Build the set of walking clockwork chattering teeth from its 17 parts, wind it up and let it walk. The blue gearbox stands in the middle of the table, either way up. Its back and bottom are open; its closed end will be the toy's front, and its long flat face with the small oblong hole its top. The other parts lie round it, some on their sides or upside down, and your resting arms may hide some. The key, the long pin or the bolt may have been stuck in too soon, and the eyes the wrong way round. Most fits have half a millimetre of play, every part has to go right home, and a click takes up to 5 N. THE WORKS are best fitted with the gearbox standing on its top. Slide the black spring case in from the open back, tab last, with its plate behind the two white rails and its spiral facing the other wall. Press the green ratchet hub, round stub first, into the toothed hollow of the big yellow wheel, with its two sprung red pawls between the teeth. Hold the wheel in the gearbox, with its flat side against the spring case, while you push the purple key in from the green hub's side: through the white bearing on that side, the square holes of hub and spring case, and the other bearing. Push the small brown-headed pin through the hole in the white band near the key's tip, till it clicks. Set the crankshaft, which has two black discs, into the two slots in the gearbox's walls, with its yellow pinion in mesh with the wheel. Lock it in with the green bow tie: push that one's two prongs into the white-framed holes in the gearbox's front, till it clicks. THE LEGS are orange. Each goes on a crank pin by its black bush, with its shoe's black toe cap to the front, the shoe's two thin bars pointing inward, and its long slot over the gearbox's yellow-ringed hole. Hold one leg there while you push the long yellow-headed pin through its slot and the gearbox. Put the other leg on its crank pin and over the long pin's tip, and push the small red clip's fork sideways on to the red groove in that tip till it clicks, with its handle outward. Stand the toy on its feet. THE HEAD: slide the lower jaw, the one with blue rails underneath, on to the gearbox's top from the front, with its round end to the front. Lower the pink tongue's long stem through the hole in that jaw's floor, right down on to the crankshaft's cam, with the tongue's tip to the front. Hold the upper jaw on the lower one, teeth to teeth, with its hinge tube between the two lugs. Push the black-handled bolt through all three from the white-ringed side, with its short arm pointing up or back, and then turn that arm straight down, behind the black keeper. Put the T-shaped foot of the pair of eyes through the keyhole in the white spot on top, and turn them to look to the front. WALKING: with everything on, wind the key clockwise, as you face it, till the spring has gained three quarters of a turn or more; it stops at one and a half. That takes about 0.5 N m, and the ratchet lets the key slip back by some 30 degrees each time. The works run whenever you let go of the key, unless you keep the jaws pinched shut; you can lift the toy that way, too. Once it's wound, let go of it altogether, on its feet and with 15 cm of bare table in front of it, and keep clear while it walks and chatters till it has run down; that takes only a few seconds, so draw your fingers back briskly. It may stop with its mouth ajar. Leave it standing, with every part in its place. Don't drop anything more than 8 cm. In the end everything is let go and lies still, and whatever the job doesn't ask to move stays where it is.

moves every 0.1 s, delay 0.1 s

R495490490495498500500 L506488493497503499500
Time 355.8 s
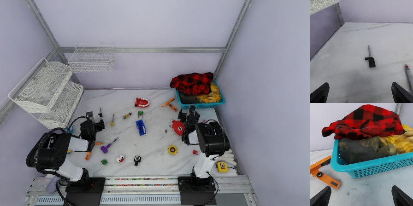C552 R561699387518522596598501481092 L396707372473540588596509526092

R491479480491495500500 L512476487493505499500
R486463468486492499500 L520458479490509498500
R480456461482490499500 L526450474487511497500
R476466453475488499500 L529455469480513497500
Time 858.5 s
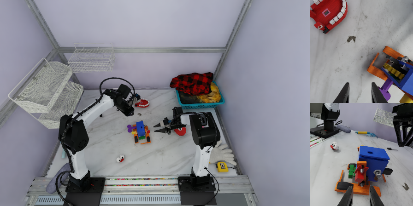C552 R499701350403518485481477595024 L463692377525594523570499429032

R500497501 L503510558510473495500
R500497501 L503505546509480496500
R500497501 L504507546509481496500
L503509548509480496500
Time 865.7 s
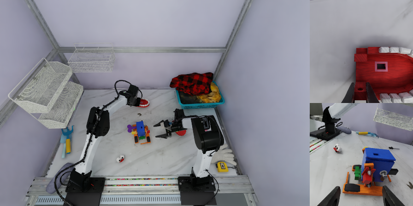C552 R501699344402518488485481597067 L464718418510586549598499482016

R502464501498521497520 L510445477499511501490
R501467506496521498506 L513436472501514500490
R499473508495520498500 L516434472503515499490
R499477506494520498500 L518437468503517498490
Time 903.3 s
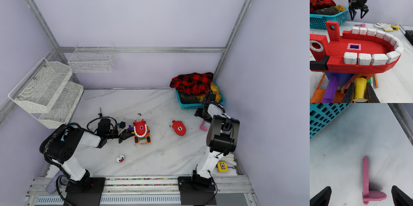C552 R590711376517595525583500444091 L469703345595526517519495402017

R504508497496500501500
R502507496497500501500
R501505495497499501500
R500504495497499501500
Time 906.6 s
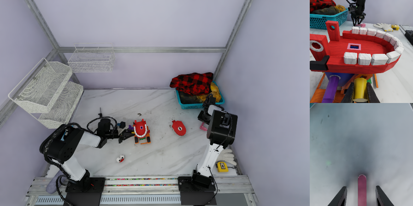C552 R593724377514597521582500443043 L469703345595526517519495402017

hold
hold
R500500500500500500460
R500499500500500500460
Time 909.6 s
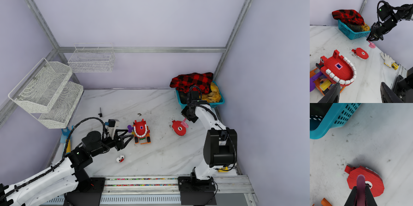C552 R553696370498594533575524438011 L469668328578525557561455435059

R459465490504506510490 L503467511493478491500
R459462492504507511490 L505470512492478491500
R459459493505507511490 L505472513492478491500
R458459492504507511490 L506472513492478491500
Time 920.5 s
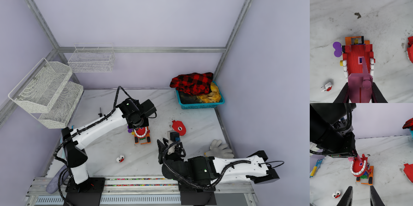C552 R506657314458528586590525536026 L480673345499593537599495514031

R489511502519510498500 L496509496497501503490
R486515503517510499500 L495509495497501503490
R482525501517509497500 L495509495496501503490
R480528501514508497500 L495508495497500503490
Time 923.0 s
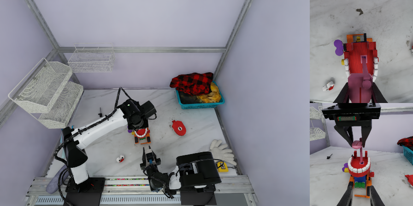C552 R489683315473501596596498527026 L479676344497594535599498513031

R501498500
R501497500
R501497500
R501497500
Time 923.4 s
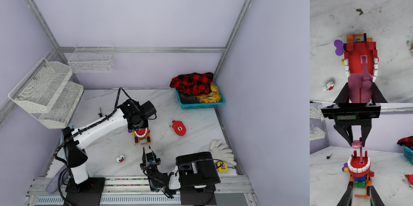C552 R489684315473501596596498527026 L479676344497594535599498513031

R501497500
R501497500
R501497500
R501497500
R501497500
R501497500
R501497500
R501497500
R501497500
R501497500
R501497500
R501497500
R501497500 L500496501496497499490
R501497500 L500493503492494497490
R501497500 L501492503493495497490
R501497500 L503500502494497499490
R501497500 L503508496494499501490
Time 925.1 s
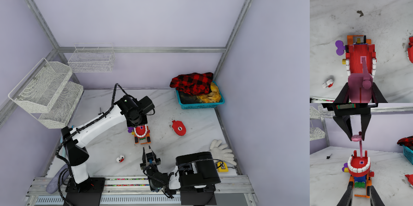C552 R489683315473501596596498527026 L478672346499595532598495517031

R501498500 L505509497495500502490
R501498500 L506507499497499501490
R501498500 L506506501
R501498500 L505505500
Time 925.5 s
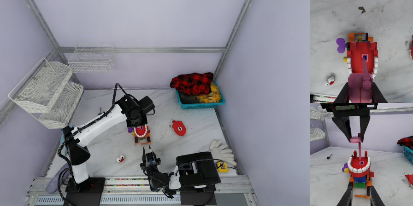C552 R489683316473501596596499527026 L478673345498596529598497518031

R501498500 L503503500
R501498500
R500498500
R500498500
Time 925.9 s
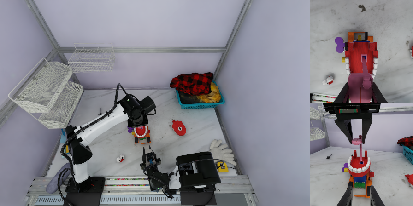C552 R489683316473501596596499527026 L479674345498596528598497519031

R500498500
R500498500
R500498500
R500497500
R500498500
R500498500
R500497500
R500498500
R500498500
R500497500
R500497500
R500497500
R500498500
R500497500
R500497500 L501503500500501500490
R500498500 L502506499
R500498500 L502506499
R500497500 L501506500
R500497500 L500507499
R500498500 L500508499
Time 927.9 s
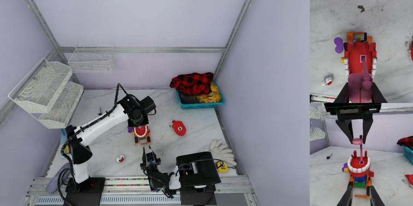C552 R489683316473501596596498527026 L479674345498596528598496519031

R500497500 L499509499
R500497500 L500508499
R500498500 L499509499
R500498500 L499508498499501500490
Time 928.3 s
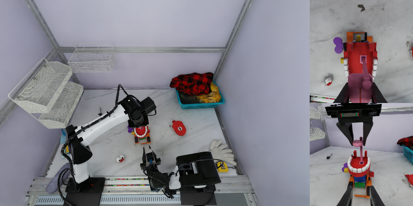C552 R489683316473501596596498527026 L479676345498596528598497519031

R500498500 L499507498
R500497500 L499504498
R500497500 L499503498
R500498500 L499502498
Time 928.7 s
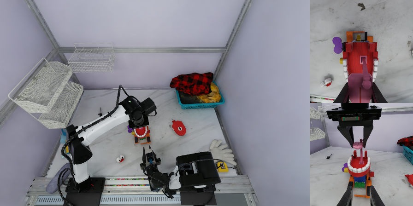C552 R489683316473501596596498527026 L479677345497596527598497519031

R500498500 L499501498
R500498500 L499502498
R500498500 L499501498
R500497500 L499500498
R500498500 L499497498
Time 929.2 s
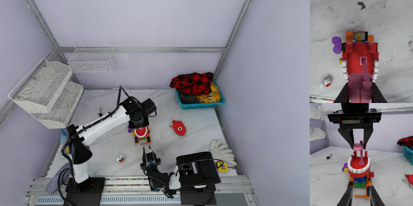C552 R489683316473501596596498527026 L479679345497596527598498519031

R500498500 L498496498
R500497500 L498496498
R500497500 L498496498
R500497500 L499496498
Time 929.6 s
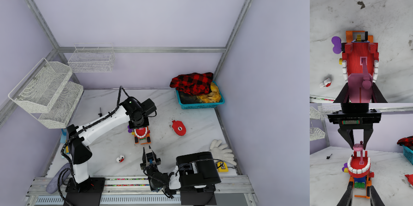C552 R489683316473501596596498527026 L479679345498596527598497518031

R500497500 L499497499
R500498500
R500498500
R501498500
R500498500
R501498500
R501498500
R501498500
R501498500
R501498500
R501498500
R501498500
R500498500 L500503501500500500509
R500498500 L500506501
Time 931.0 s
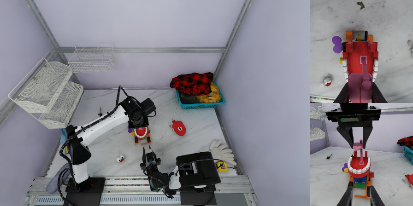C552 R489683316473501596596499527026 L479678345499596527598496518031

R500498500 L500508501501500501500
R500498500 L500511500
R500498500 L500514500
R500498500 L499513501
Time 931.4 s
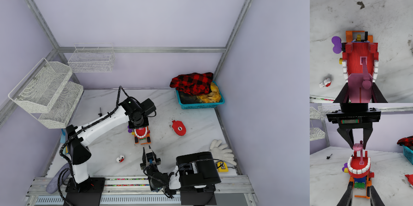C552 R489683316473501596596499527026 L479679345498596527598497518031

R501498500 L499513500
R501498500 L499512500501501501500
R501498500 L498512500
R500498500 L499512500
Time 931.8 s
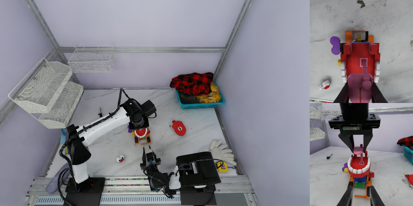C552 R489683316473501596596499527026 L479682345498596527598497518031

R500498500 L499514500
R501498500 L499514500
R501497500 L499515500
R501497500 L499515499501501501500
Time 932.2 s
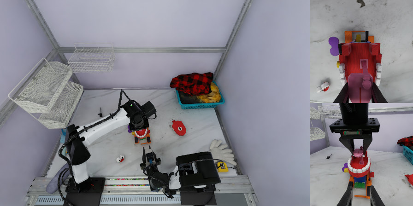C552 R489683316473501596596498527026 L479684345498596528598497518031

R501497500 L499514499
R501497500 L499514499
R501497500 L500512499
R501497500 L500512499
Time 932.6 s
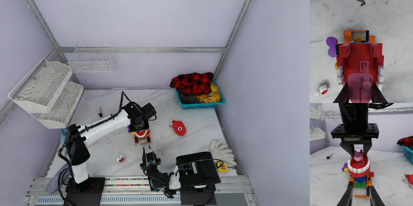C552 R489683316473501596596498527026 L479687346497596528598497518031

R500497500 L499512499
R500497500 L499512499501501501500
R500497500 L499512498
R500497500 L499512498
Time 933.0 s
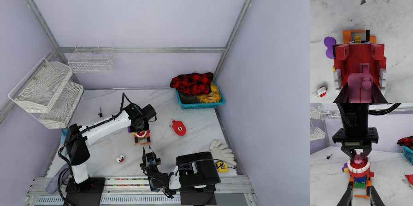C552 R489683316473501596596498527026 L479690346497596529598498517031

R501497500 L499512498
R500497500 L499511498502501501500
R500497500 L499509498
R500497500 L499506498
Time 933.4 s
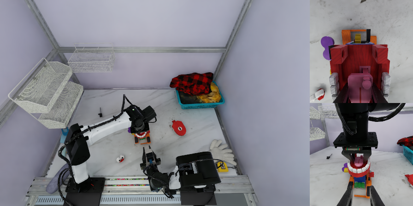C552 R489683316473501596596498527026 L479693346497596529598498517031

R500497500 L499503498
R501497500 L499502498
R500497500 L499502498
R500497500 L499502499
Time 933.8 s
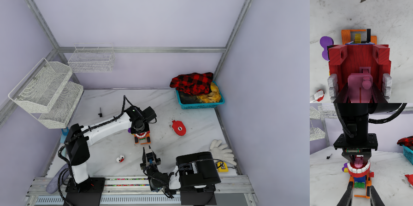C552 R489683316473501596596498527026 L479693346497595530599498517031

R501497500
R501497500
R500497500
R500497500
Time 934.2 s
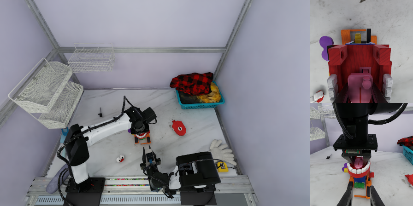C552 R489683316473501596596498527026 L479694345497595530599498516031

R500497500
R500498500
R501497500
R501498500
R501498500
R500497501
R500497500
R500498500
R501498500
R501497500
R500498500
R500498500
R501498500
R500498500
R500498500
R501498500 L500500500500500500514
R500498500 L500500500500500500507
R500498500
R500498500
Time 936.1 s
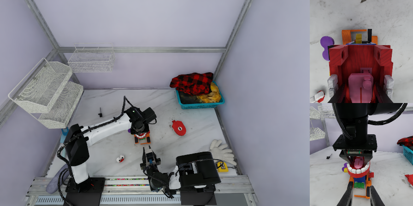C552 R489683316473501596596498527026 L479694345496595531599499516040

R500498500
R500498500
R500498500
R501498500
R500498500
R500497500
R501497500
R500498500
R500498500
R501498500
R500497500
R500498500
R501497500
R501497500
R500497500
R501498500
R501497500
R500498500
R500497500
R500497500
R500498500
R500498500
R500497500
R500497500
R501498500
R501498500
R500498500
R500497500
R500498500500500503540 L500490497
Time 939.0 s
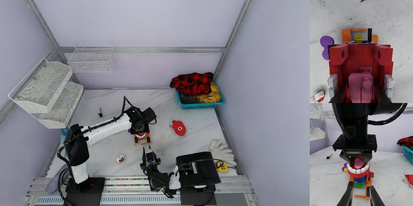C552 R489683316473501596596498527026 L479694345496595530599498516039

R501498500500500503540 L500481494
R500498500500500503540 L498472491500501500500
R501498500500500503528 L495466490501502500500
R496502508497502502518 L480470489502506500500
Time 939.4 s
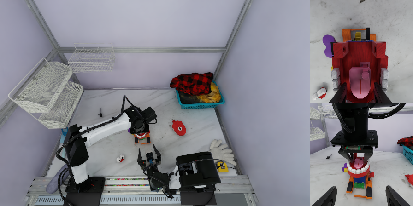C552 R489683316473501596596498527080 L479689344497595530599498515039

R491506516494503501505 L466477489503510501500
R490507515495503497500 L469488491502509502500
R485521515493501486500 L467494494503511502500
R483534517492500477500 L466498498504514502500
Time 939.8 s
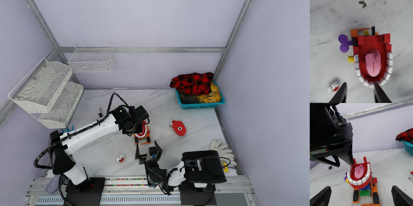C552 R489678320479501598596518521091 L472680340502594534600496507039

R482538519490500475500 L462501497503515503500
R485538519490500474500 L461494499505517501500
R489539516489499474500 L464492500506518499500
R492539513490499474500 L464495498506518500500
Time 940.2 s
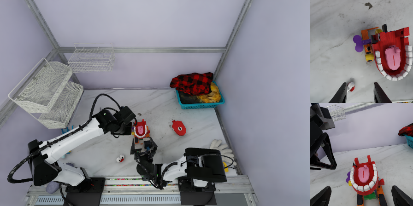C552 R482681327481508598596520518091 L458679338505593537600497494039

R497537508492499474500 L465496498506519500500
R501535502493498475500 L466496498506520501500
R505531499495498476500 L467496499506520501500
R506527498496499478500 L468496499506521501500
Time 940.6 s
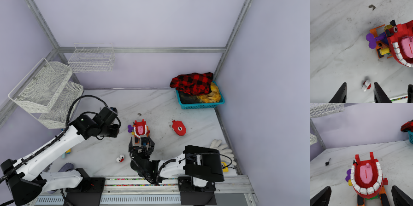C552 R480684330481513597597517517091 L444676336512590541598497480039

R506524498497499479500 L472496499505520501500
R506523499497499479500 L476498499504519501500
R506522499497499479500 L483499499503518501500
R506521499497499481500 L491503499501514501500
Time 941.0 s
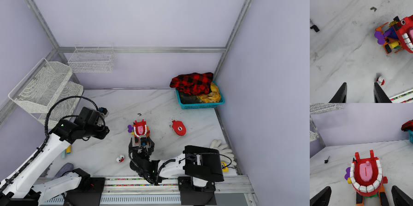C552 R480685330481515597597514517091 L432673335518588545594498467039

R507519499498499482500 L494504499500512501500
R507517499498500484500 L494504499500510501500
R507515499498500486500 L492503500500508500500
R506512499499500488500 L493503499500508500500
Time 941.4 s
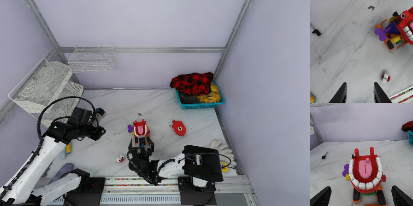C552 R480688330481518597598507518091 L428672334521587545591500458039

R506509499499500492500 L494503499500507500500
R504506500499500494500 L495504500500507500500
R503504500500500496500 L495504500500506499500
R502502500 L495503501499506499500
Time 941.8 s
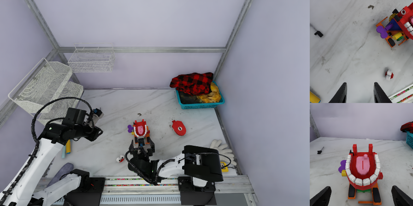C552 R481690330483520596598500518091 L425672333522586545589501454039

L498504501499505499500
L501504501499504499500
L504503502499503499500
L503503503
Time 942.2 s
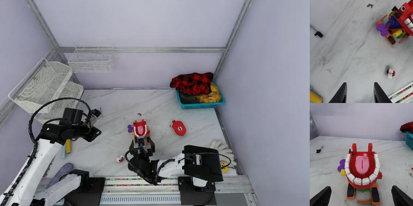C552 R481690330483520596598499518091 L424672333524586544587501451039

L503503503
L502503503
L502503503
L502503503
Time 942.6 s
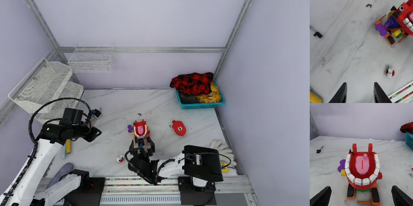C552 R481690330483520596598499518091 L424672333525586544586501450039

L501502503
L500501503
L500500503
L500499502
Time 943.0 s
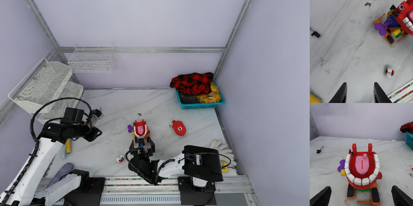C552 R481690330483520596598499518091 L425673333525587542586500449039

hold
hold
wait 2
R499502507
R498503515500502500500
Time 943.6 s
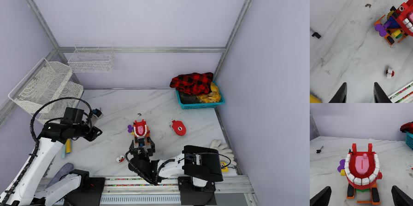C552 R481690330483520596598499518091 L425672333525587543586500449039

R496504521
R493503523
R489499522500498503500
R486496522500497504500
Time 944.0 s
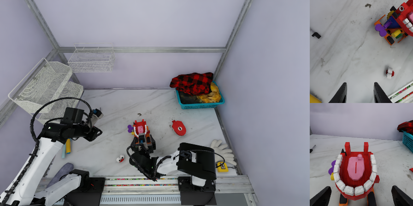C552 R483694336487521597599496514091 L425672333525587543586500449039

R485494523501497504500
R484493522501497504500
R487492517501498504500
R488492514501498504500
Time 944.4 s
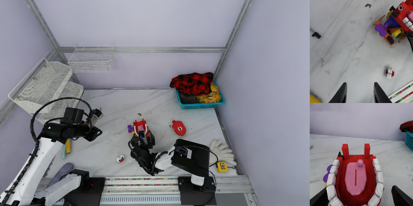C552 R482696343487521597599496514091 L425672333525587543586500449039

R489492513501498504500
R489493513501498504500
R490493512501498504500
R490492511501498504500
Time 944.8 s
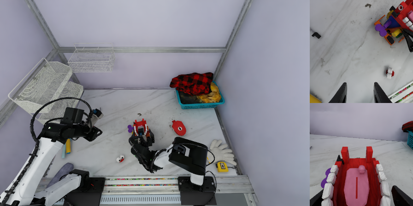C552 R481696346486521597599496515091 L425672333525587543586500449039

R490492511501499504500
R490492512501499504500
R490492509501499504500
R491492506501498504500
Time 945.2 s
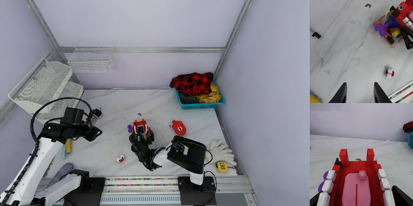C552 R480696349486522597599496515091 L425672333525587543586500449039

R491491504501498504500
R491491503501498504500
R492491503501499504500
R492491503501499504500
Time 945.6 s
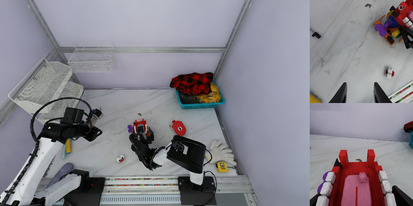C552 R480696349486522597599496515091 L425672333525587543586500449039

R493492502501499503500
R495495501
R498498500
hold
